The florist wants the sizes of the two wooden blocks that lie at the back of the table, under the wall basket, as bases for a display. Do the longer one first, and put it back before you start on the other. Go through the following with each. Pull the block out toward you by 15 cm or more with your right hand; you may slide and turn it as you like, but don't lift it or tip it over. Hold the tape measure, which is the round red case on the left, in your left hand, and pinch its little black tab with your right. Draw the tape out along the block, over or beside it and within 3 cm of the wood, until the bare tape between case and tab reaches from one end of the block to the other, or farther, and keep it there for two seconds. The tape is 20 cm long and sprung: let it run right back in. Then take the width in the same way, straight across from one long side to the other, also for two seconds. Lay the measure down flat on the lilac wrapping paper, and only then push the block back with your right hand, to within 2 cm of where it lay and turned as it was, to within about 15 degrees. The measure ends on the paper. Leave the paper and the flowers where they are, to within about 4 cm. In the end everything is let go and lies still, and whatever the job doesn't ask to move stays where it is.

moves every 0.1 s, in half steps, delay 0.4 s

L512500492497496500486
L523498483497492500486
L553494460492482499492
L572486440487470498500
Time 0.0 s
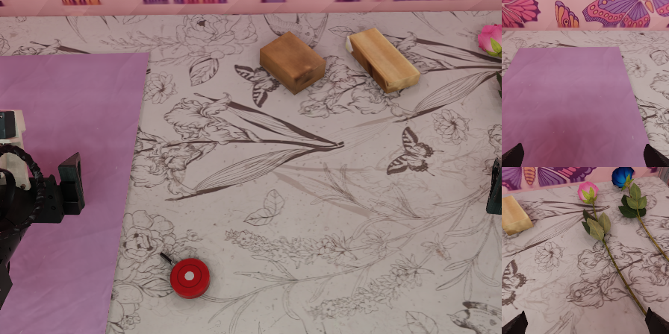C558 R580656346504546589599508491092 L422654352504541591600500496092

L592484420483456496500
L591496403478442496500
L583512397472430498500
L574512396473422499500
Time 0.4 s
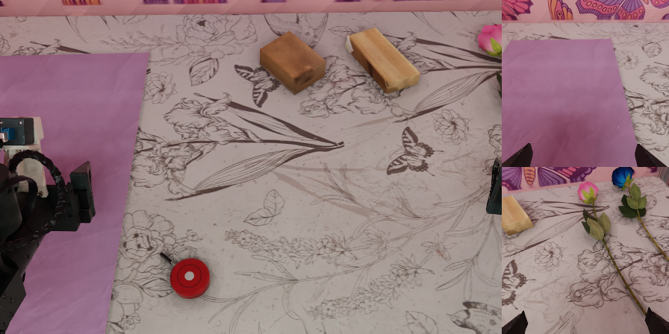C558 R580656346504546589599508491092 L430654348504544590600500496078

L563520393474418501500
L555530384474418504500
L535530388480424507500
L529522396482432507500
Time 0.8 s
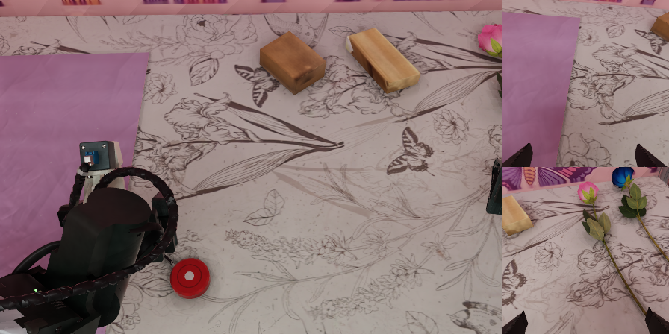C558 R580656346504546589599508491092 L456653334496554584600495508078

L503508421491448511500
L473496447495460512500
L454490468496472514500
L462490480496484514500
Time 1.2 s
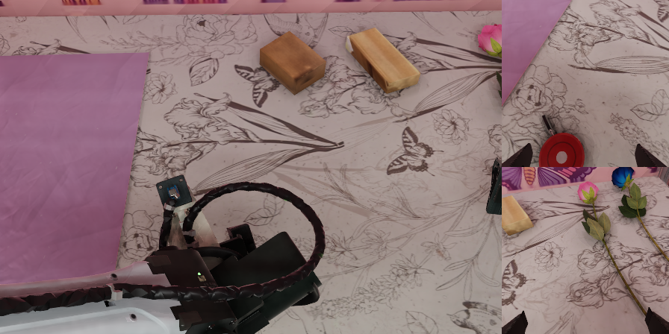C558 R580656346504546589599508491092 L476658320477567570593493537078

L468492488496490514500
L474494491495494515500
L477494491495496515500
L479494491495498515500
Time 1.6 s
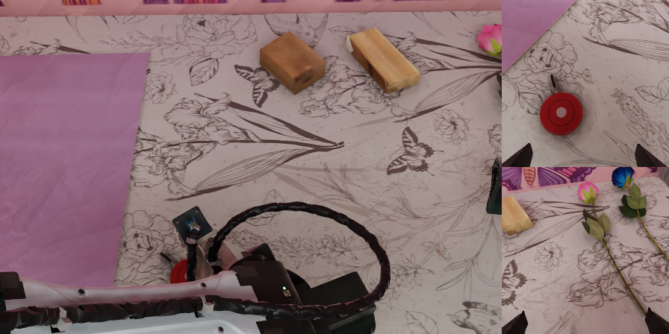C558 R580656346504546589599508491092 L479659313467569564585492552078

L481494493496500514500
L482496494496500511500
L486496496498500510500
L490498498498500507500
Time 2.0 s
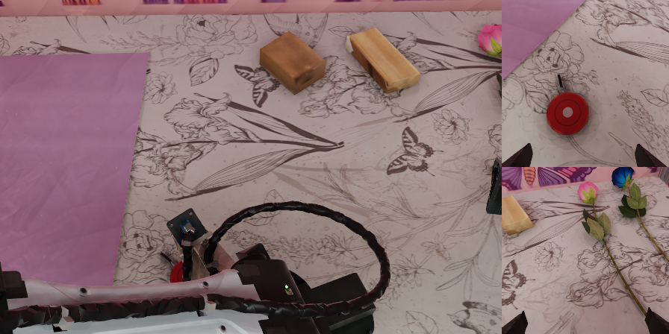C558 R580656346504546589599508491092 L478659312464569563583493555078

L496498498
hold
hold
hold
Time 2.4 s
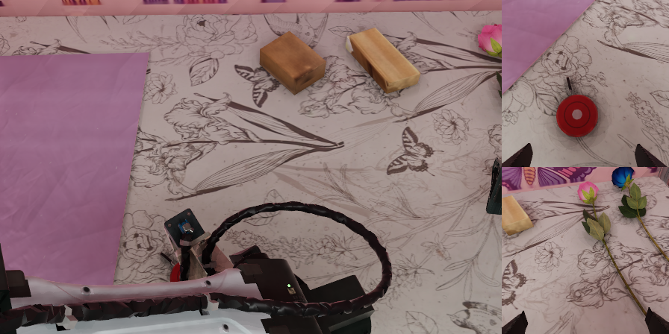C558 R580656346504546589599508491092 L476659311461569561583498555078

hold
L497504508
L491510513
L480528525502504499500
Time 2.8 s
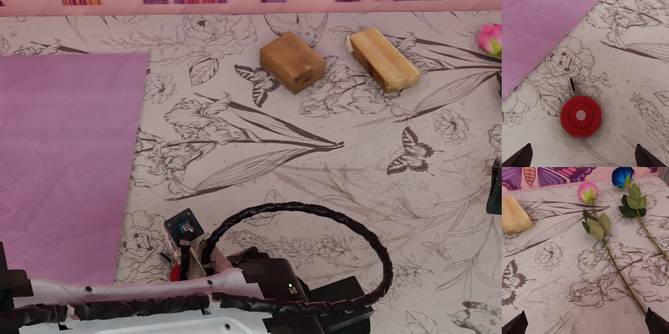C558 R580656346504546589599508491092 L475659311460568561583500556078

L468546536
L466562534503506500500
L483566533505508496500
L502556524506508495500
L507546518507508496500
L507526515507506496500
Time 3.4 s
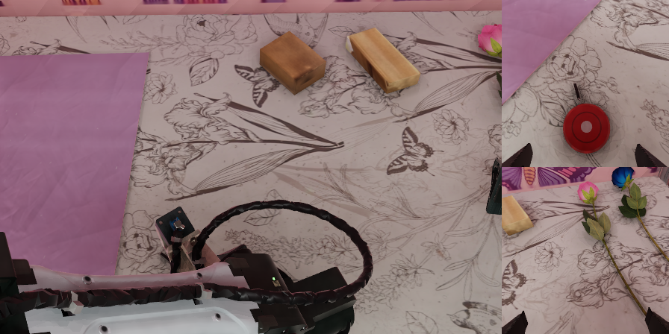C558 R580656346504546589599508491092 L471663314458569559583501556078

L504512510506504498500
L499504508504502499500
L498504507
L495504507
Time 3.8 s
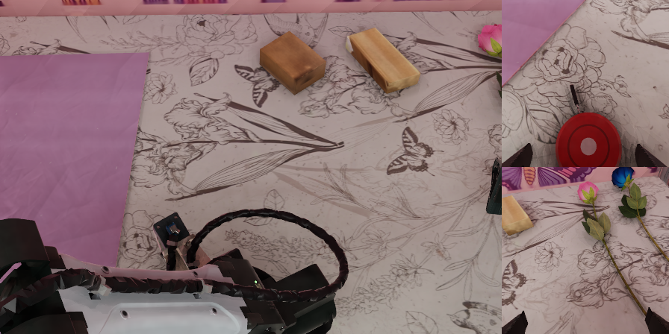C558 R580656346504546589599508491092 L470672316461569560584501554078

L495504507
L495502504
L494502502
hold
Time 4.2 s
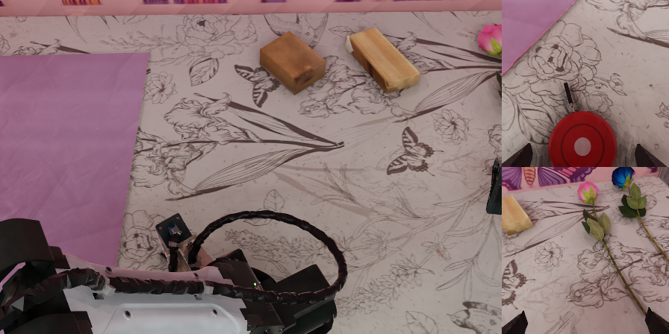C558 R580656346504546589599508491092 L470672316462569561584499554078

hold
hold
hold
R500500500500500500491 L500500500500500500460
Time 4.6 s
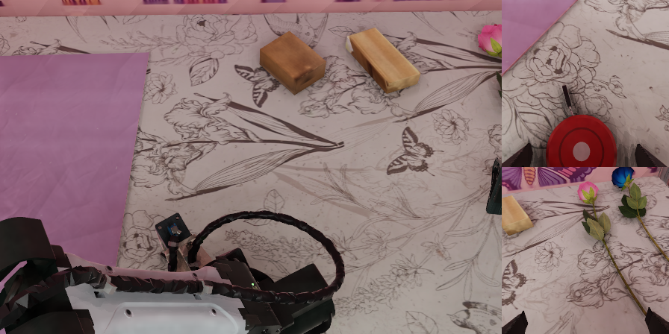C558 R580656346504546589599508491092 L470673317462569562584499553078

R500500500500500500491 L500500500500500500460
R500500500500500500495 L500500500500500500460
L500500500500500500460
L499500498500500500460
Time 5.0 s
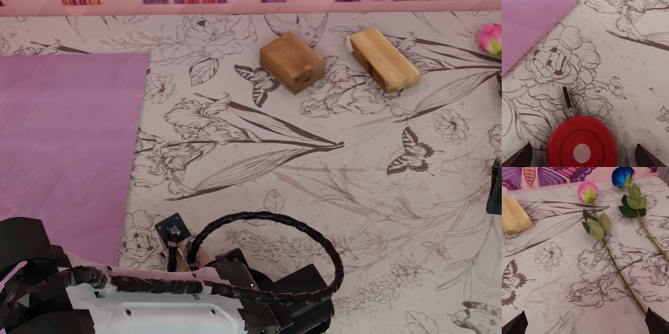C558 R580656346504546589599508491090 L470673317462568562585499553069

L500500500500500500460
L500492500
L502484499
L500468500
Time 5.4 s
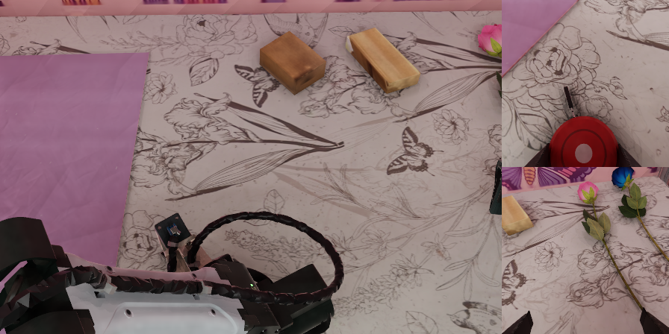C558 R580656346504546589599508491084 L470673317462568562585499553050

L500450500
R492498512499496498500 L502444506502512499490
R484496524497492500500 L506442513502524496490
R464488560493478498500 L505454522503546495490
R443478594490466495500 L502472527503564497490
R418474626488452492500 L513482536503580497490
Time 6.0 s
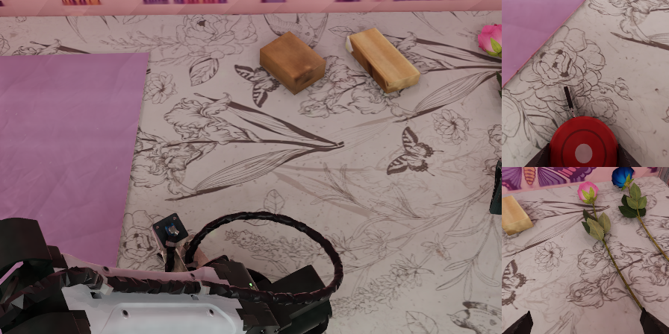C558 R580657346504546589599508491084 L469671317461568562585501553050

R405484635484442490500 L532482546503592492490
R398504633480438489500 L551476553505602488490
R396520627477434486500 L561470556507610483490
R401530612477438486500 L570462556510616484490
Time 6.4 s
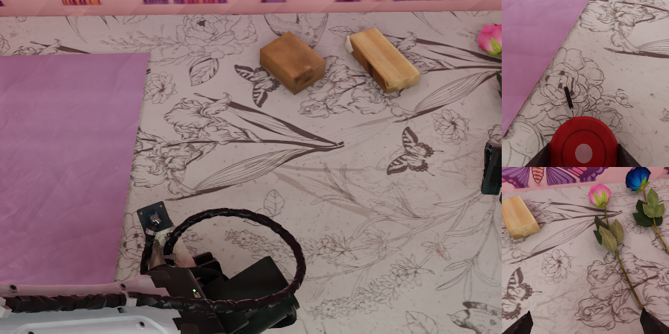C558 R576655356498549587600507499084 L463667318472568567593504535050

R405534598477440486500 L573458554513620481490
R427530563482452489500 L576452548514622480490
R446526536485464492500 L575448544517626480490
R467520505488476495500 L572446538519624479490
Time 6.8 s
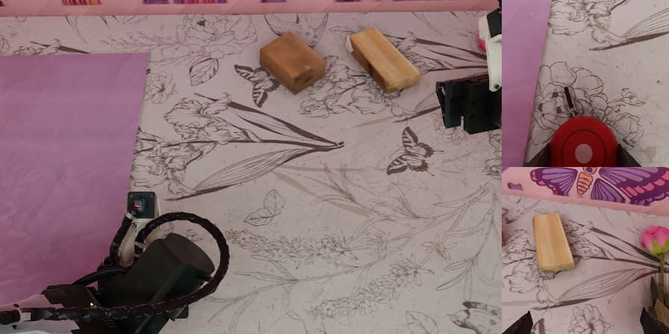C558 R564652379480554582597502522084 L458670322494572569600507502050

R477512498490484498500 L572444538520622477490
R483504496494488500500 L571446534520608477490
R484500500498490501500 L564452522519594479490
R486498502500492503500 L556468507517570480490
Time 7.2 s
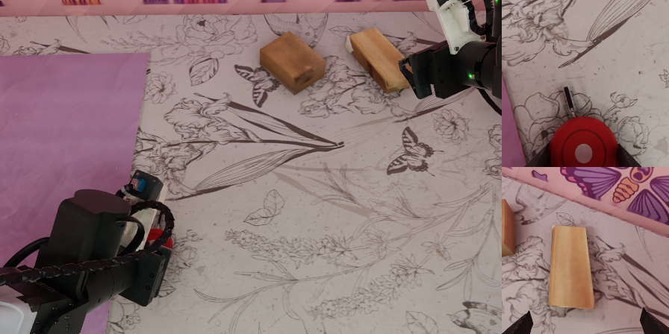C558 R553657395465562571589499545084 L457671328529576558588502453050

R487498503500494503500 L548480501514548480490
R489498502 L542488503513532481490
R491498502 L539492511514522480490
R494498500 L533492514513516484490
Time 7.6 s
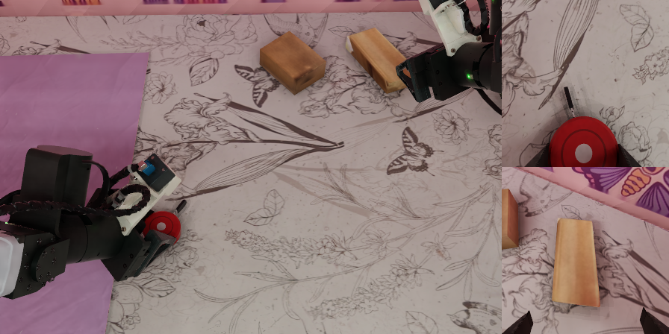C558 R552658394464564568588499548084 L460671334553575541562500421050

L528496511509512487490
L521494503506510489490
L518494500505508490490
L517494498503508492490
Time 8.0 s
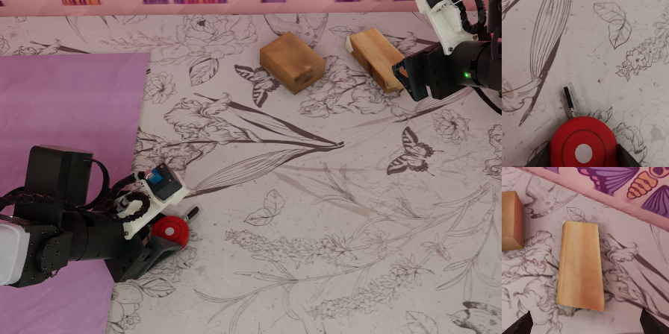C558 R551658394462564567587500550084 L463673333560572535551500414050

L516494497503508492490
L516494497503508492490
L516494497502508493490
L514494498502506493490
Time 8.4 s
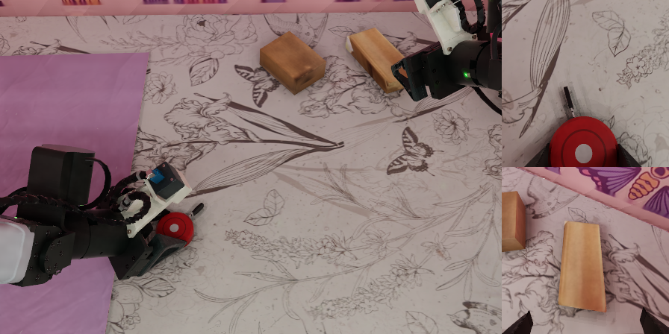C558 R551658394461564566586500550084 L464673334562570536550501413050

L511494498500506494490
L509494498500504494490
L506494498
L504494499
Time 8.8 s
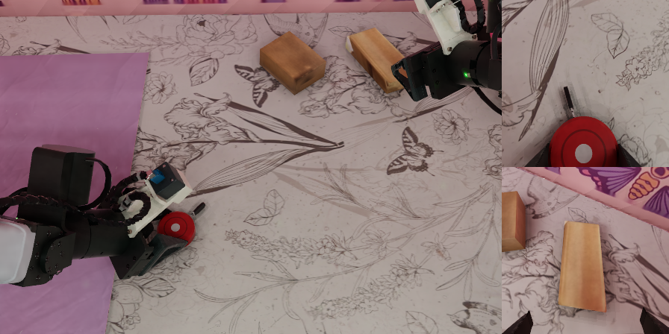C558 R551658394461564566586500550084 L464673334563569536549501413050

L504494499
L503494500
L503494503
L503496503
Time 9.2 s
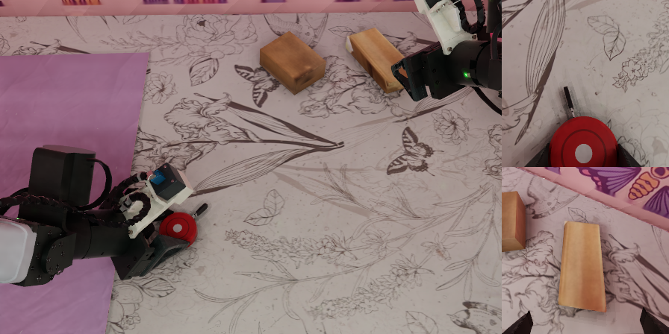C558 R551658394461564566586500550084 L465673334564568535548500412050

L503496503
L501496504
L501496504
L501496504
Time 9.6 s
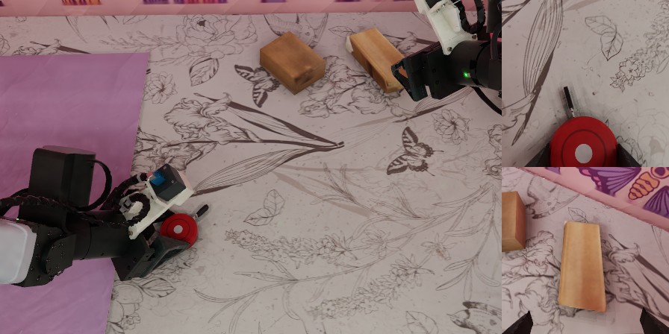C558 R551658394461564566586500550084 L465673334565568534547500412050

L501496504
L501496504
L501496504
L501496504
L501496504
L501496504
L500496503503500500534
L500496503503500500534
L500496503503500500530
L500496503
L500496503
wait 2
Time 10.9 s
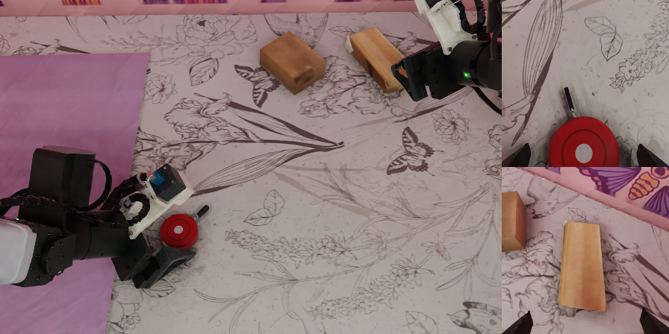C558 R551658394461564566586500550084 L465673334565568534547500412082

hold
L498496501
L498482501500498500500
L498468501500496500500
L500458500500482500500
L499456498497468500500
L497476497493444501500
L489498496489424502500
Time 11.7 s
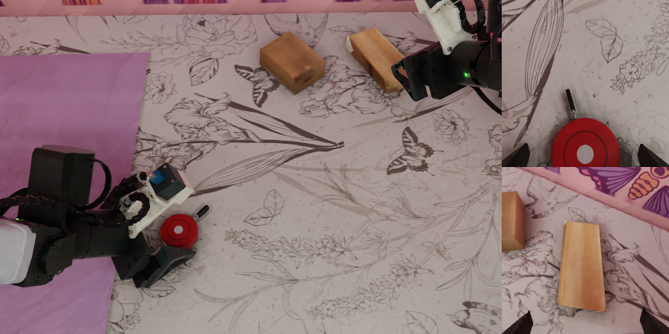C558 R551658394461564567587500550084 L465671334565567535547501412083

R498502504 L481512503490408501500
R497502505 L476508515494396500500
R481516527 L470498526500390500500
R465528551 L465492530504386499500
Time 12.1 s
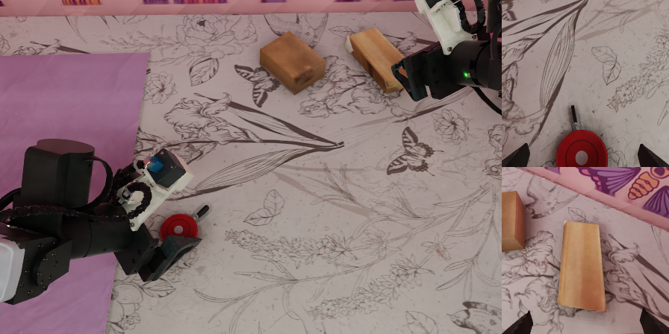C558 R551658394461564567587500550084 L468663333562565544558501418083

R452550570 L461492528506396498500
R448568571 L458492528506408500500
R467566550 L458508525504432502500
R485556532498506501500 L460522518502450506500
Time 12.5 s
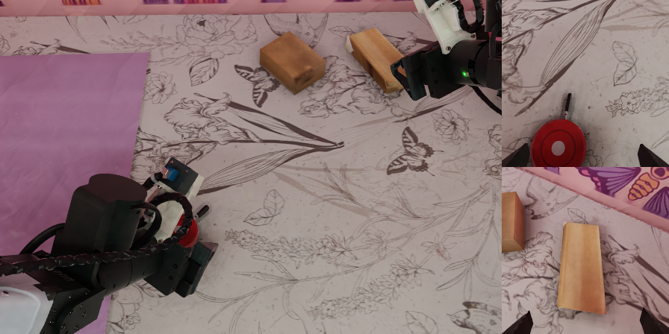C558 R550658396461564567586499550084 L470666330540569560584498446083

R499530517498506501500 L464538510501468507500
R502506517504506502500 L475542508504478507500
R502494517505504503500 L484534509505486506500
R503492516505504503500 L485526507505488506500
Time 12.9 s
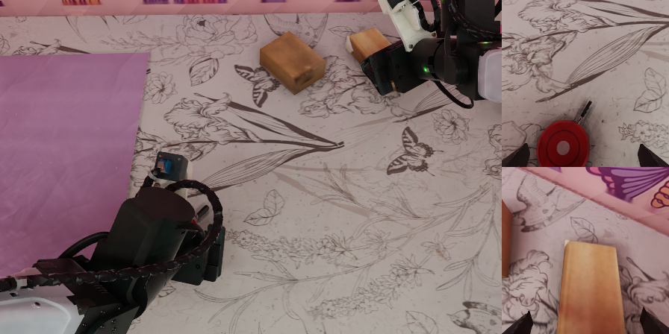C558 R542669405461565565586500552084 L469665333519568571598495479083

R503494513 L483516504505490506500
R502496511 L483510504505490506500
R502496511 L481508503504490507500
R501498510 L482512500502492509500
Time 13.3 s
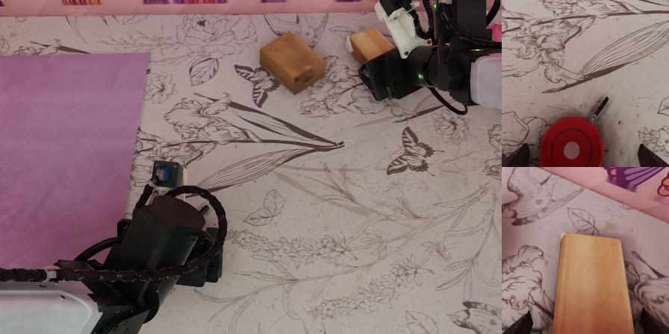C558 R541672406462565566586500550084 L467671333513569571599496486083

R501500507 L480512499502492509500
L480512499502492509500
L482510497501492507500
L489506499501494504500
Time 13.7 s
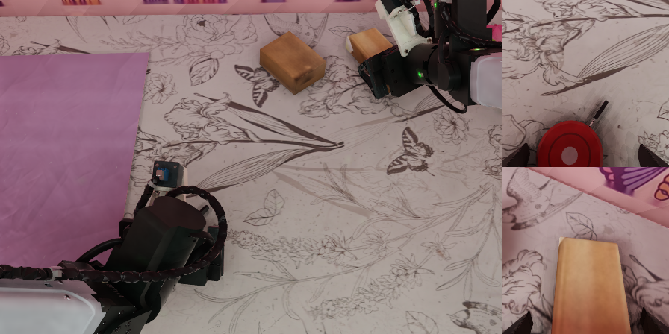C558 R541671407462564567587500550084 L468671334513568572599495487083

L493502501
L497502500
hold
hold
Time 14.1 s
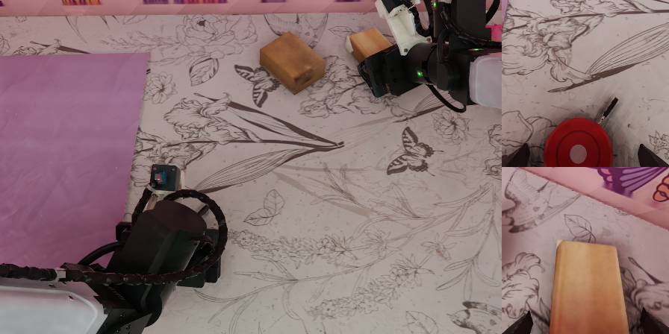C558 R541672407462564567587500549084 L466672334509568573599498489083

hold
R502500499500498500462 L500500500500502500460
R500500500500498500462 L500500500500502500460
R499500498500498500480 L500500500500502500460
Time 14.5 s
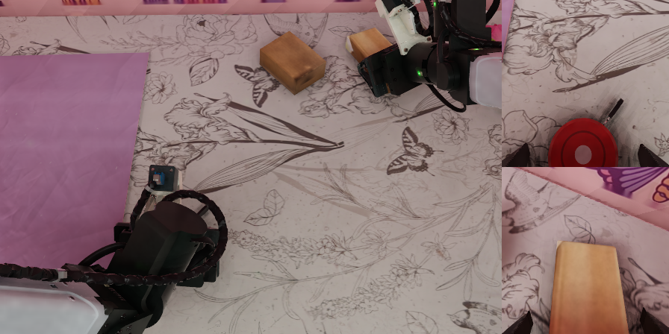C558 R541671407462564567587500549084 L465672334508567574600499491083

R496500498500498500493 L502500499498502501460
R499500498499498498493 L500500500498502501460
R499500498499498498493 L500500500500502500460
R504502489 L502494499
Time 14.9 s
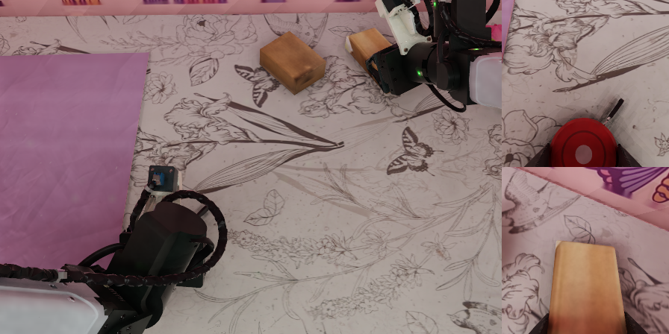C558 R541671407462564567587500549053 L465672334508567574600499491050

R509504479 L502486499
R521506450 L502464499
R531508420 L500442500
R534510383 L503424503
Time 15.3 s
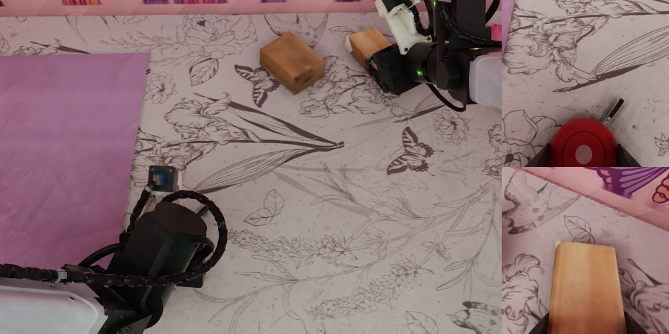C558 R541671407462564567587500549053 L465672334508567574600499491050

R535510369495500497490 L507416505
R516508362 L507434505
R499508361 L503452500
R477508366496502498490 L501474502495506504490
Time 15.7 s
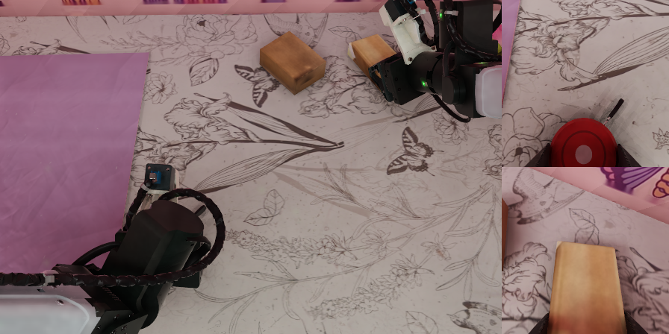C558 R543671401461562568587500550053 L464669333507567573600499491050

R461508370 L504480505497510503490
R438508376496504498490 L512480514500524500490
R431508380494508500490 L518478521503538497490
R425508388494510500490 L523476530505552496490
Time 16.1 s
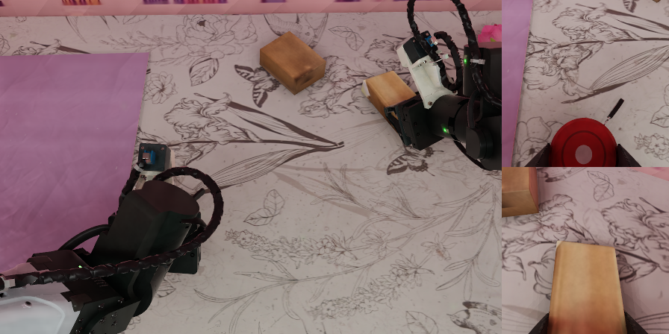C558 R546671381461562568587500550053 L465661334508567574600499490050

R426508392494512500490 L532474531508564493490
R425508401494514500490 L539478530508572493490
R425508407494516500490 L543480526508578493490
R423508411494518500490 L548484525508580493490
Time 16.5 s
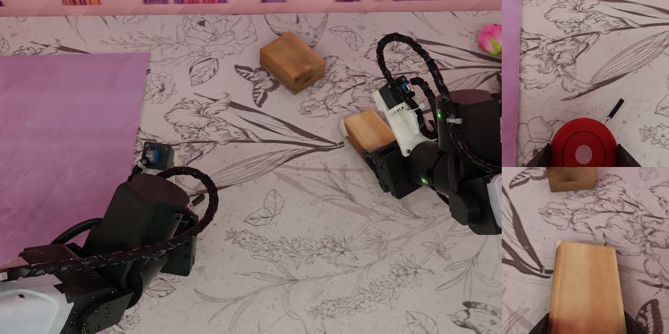C558 R534671363461562568586499551053 L464662334513570570598501480050

R424508415494518500490 L552480529508582493490
R425508419494518500490 L554470535511584491490
R428508425494518500490 L550470531511584491490
R432504437496520498490 L545478519508584493490
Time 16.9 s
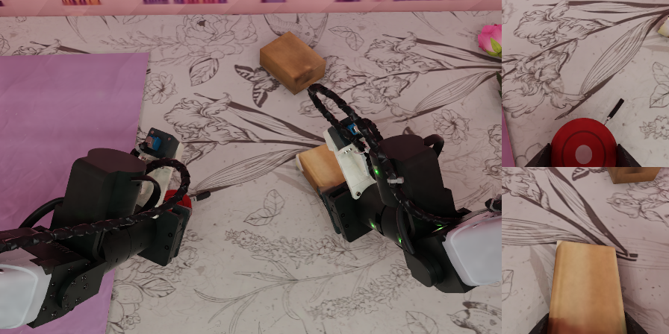C558 R517671349460562568586499551053 L464663338532571562589500454050

R434502448496518498490 L542484509505584493490
R456500467497518497490 L539486506502584493490
R475498480497518497490 L535488504501582492490
R500498494500516497490 L533488498499582493490
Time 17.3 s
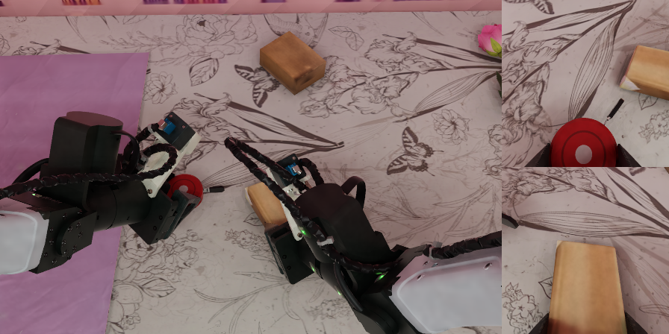C558 R499671335460562567586501551053 L468662345552570549568501427050

R511500501500514497490 L530490492496580493490
R518500506503512497540 L528490486493580492490
R515500505502510499540 L524490482492578491490
R515490505500510497525 L520492477489578491490
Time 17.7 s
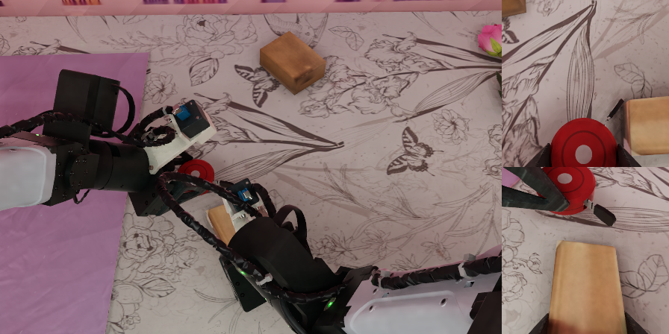C558 R488671328461564566587502549053 L472663350565570529538503407050

R514480504500508497500 L516490473487576491490
R511454504502506499500 L515488468484570490490
R510426505503504500500 L510484462481562490490
R500416518512504505500 L508480454478546490490
